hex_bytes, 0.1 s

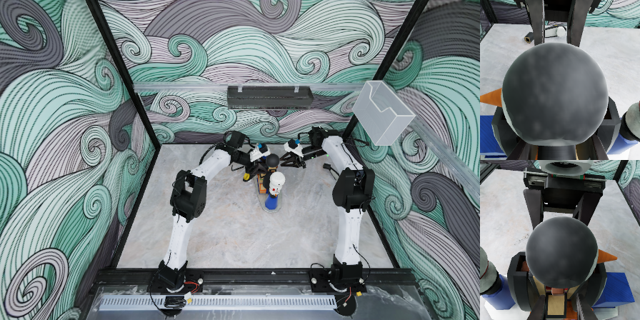R 197 674 576, -88 47 -3, -6 -5 100, 25. L 117 702 568, 87 49 3, 5 -3 -100, 50. Camera 869, 0 75 66, 100 0 0

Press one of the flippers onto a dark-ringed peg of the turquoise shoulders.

7B78167A67E17BB84AC0A8047FC7FE8008008007E4
